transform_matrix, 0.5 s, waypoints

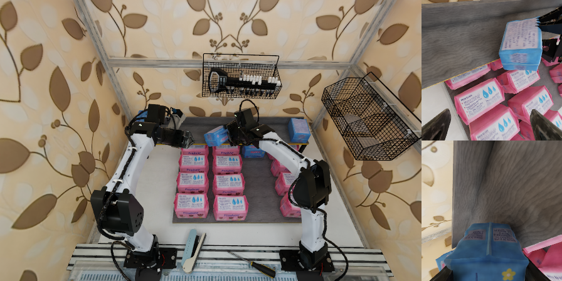R 495 -1 204, 62 43 -66, -55 -36 -75, 57. L 398 189 264, 47 -50 -73, -42 -85 31, 92. Camera -123 69 882, 64 1 -77, 1 -100 0
right matrix: 0.566 -0.547 0.617 0.495 -0.824 -0.363 0.435 -0.001 -0.014 -0.754 -0.656 0.204; gripper: 0.057
left matrix: 0.777 -0.422 0.467 0.398 -0.164 -0.852 -0.498 0.189 0.608 0.310 -0.731 0.264; gripper: 0.092

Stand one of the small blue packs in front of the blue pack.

right matrix: 0.339 -0.771 0.539 0.450 -0.941 -0.292 0.173 -0.092 0.024 -0.566 -0.824 0.225; gripper: 0.016
left matrix: 0.773 -0.322 0.546 0.399 -0.103 -0.914 -0.393 0.236 0.625 0.248 -0.740 0.279
